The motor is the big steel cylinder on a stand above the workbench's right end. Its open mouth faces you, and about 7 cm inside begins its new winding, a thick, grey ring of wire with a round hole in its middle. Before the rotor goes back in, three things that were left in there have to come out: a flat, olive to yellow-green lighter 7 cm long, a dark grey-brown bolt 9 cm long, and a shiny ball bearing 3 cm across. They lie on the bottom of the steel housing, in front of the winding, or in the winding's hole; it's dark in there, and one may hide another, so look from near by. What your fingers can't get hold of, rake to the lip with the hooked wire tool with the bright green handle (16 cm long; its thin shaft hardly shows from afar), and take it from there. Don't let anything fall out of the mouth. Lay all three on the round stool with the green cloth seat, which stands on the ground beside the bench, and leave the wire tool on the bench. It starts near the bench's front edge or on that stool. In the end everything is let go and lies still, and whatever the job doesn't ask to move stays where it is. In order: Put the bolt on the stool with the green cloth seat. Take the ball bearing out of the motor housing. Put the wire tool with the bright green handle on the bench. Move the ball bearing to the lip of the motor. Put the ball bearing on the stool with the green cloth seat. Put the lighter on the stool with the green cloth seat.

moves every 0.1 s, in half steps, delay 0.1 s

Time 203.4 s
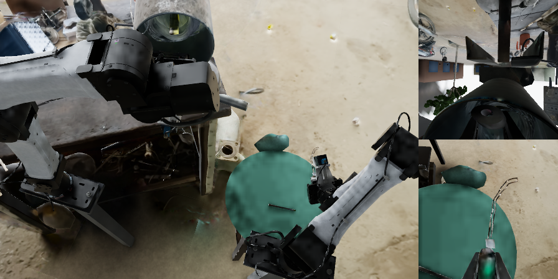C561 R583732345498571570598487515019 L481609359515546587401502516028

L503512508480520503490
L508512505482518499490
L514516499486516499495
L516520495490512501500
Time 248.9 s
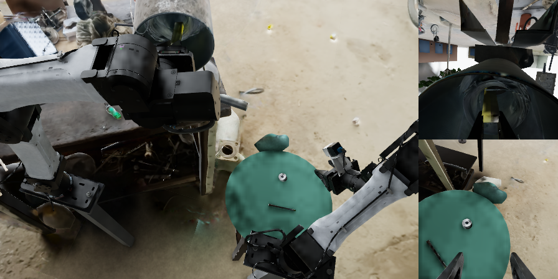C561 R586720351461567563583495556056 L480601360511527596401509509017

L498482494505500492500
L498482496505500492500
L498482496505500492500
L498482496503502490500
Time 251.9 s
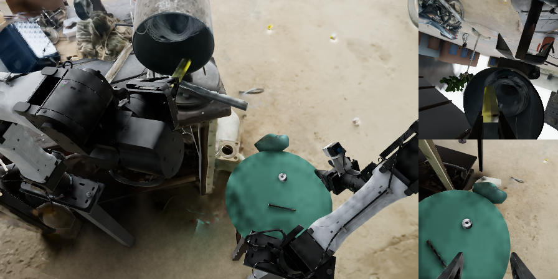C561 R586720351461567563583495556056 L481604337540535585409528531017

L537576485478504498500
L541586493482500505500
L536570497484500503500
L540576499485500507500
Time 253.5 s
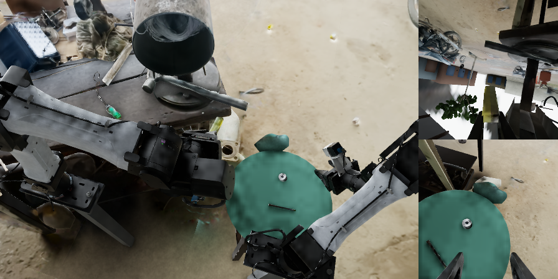C561 R586720351461567563583495556056 L499648337533554578406519527017

L540594499485504511500
L544604501485504513500
L538592501487502511500
L536594501487504511500
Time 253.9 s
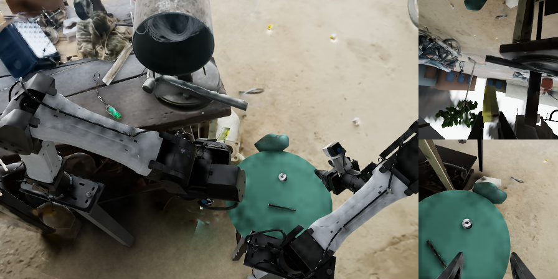C561 R586720351461567563583495556056 L504660337532558575405516528017

L536596501487504511500
L540608503485504513500
L534596502487504513500
L534594500485504511500
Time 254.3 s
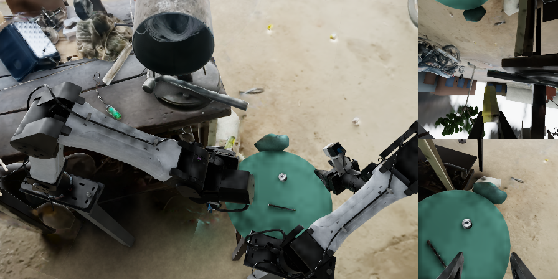C561 R586720351461567563583495556056 L507671338529562573405512528017

L540590501485504509500
L544602501483504511500
L540588501485504509500
L540586501485506507500
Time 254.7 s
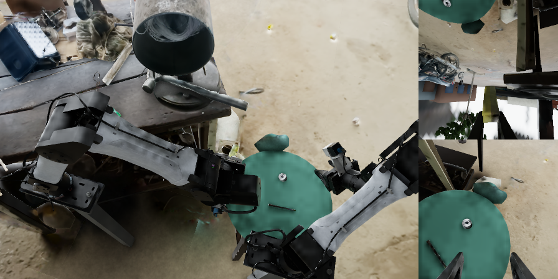C561 R586720351461567563583495556056 L512684339526566570405507529017

L544584499485506507500
L550596500483506507500
L540586501485504507500
L534590500485506509500
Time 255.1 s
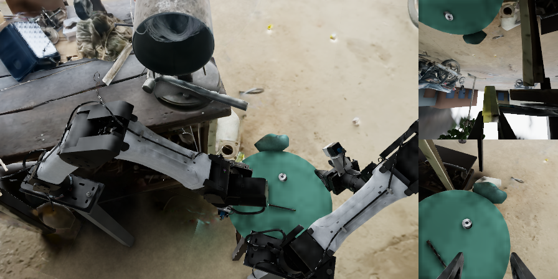C561 R586720351461567563583495556056 L516694339526569568405506530017

L538592501485506509500
L546600501483506509500
L536590503485504509500
L530592502483506509500
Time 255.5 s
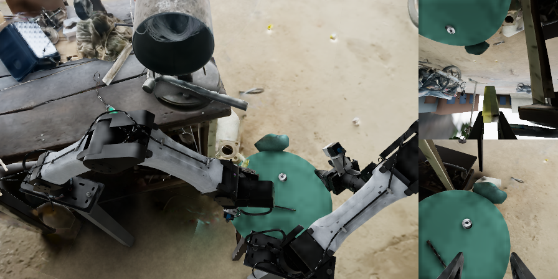C561 R586720351461567563583495556056 L522705340525572565405504532017

L532594500483506509500
L540604501483508509500
L530594500485506509500
L524598502485506511500
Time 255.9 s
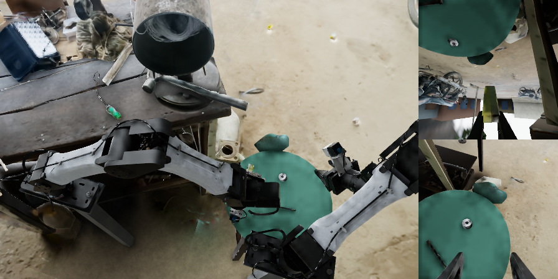C561 R586720351461567563583495556056 L527717340524576561406502534017

L526598502483506511500
L534606502483508511500
L520596503485506513500
L514602501485506515500
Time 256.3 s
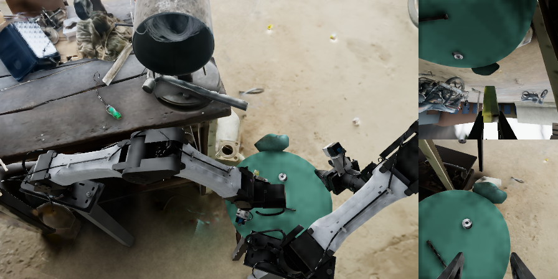C561 R586720351461567563583495556056 L533728341524578557407502536017

L514604499483506515500
L518614499483508515500
L498612494485506515500
L481608489487504517500
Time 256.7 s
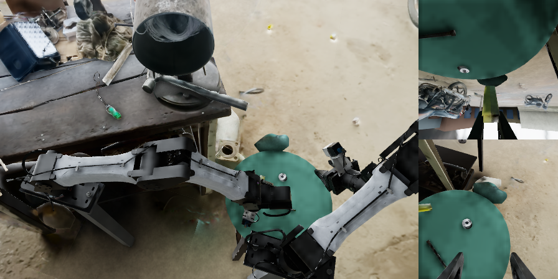C561 R586720351461567563583495556056 L539738341525580554407503538017

L471594482489504515500
L477582478491504511500
L479574481491502507500
L485570479492502505500
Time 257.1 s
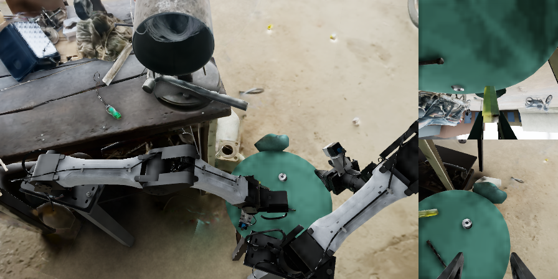C561 R586720351461567563583495556056 L536747340521582553408499538017

L485568479492502505500
L485566481492500503500
L485556485492500503500
L485546489492498503500
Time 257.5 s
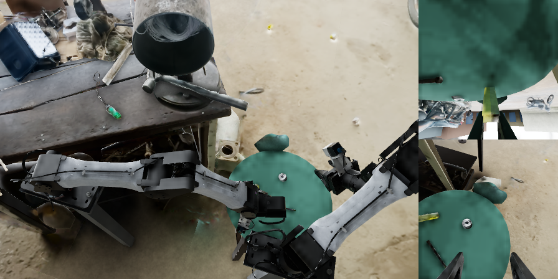C561 R586720351461567563583495556056 L535751339521582554408498539017

L485546491490498505518
L485546491490500505518
L485544491490500505511
L483542491492500505500
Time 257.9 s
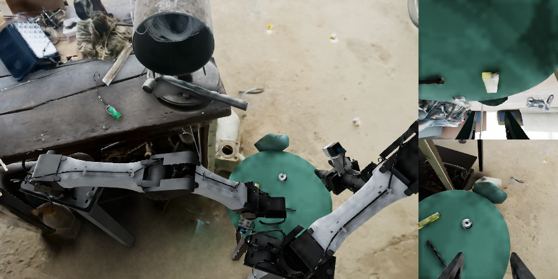C561 R586720351461567563583495556056 L536751338522582553408499539033

L484538493492500503500
L490524495494498502500
L496484496
L496454498
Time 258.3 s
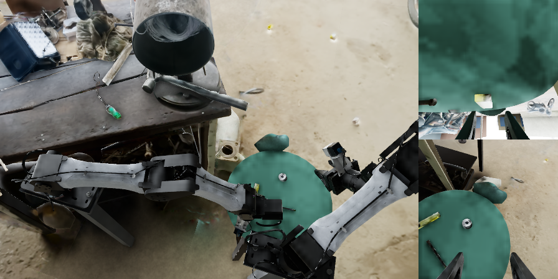C561 R586720351461567563583495556056 L532757337519585550408498539033

L488418497500500500505
L496372496500500496505
L504336496501500488513
L520360495501500484511
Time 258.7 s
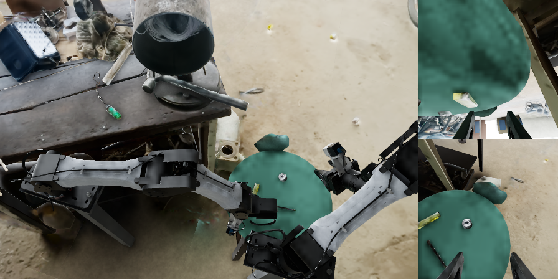C561 R586720351461567563583495556056 L526749337514586550408493538042

L508364497501502486506
L494386498501502490508
L472390500502502496508
L492410497502502494500
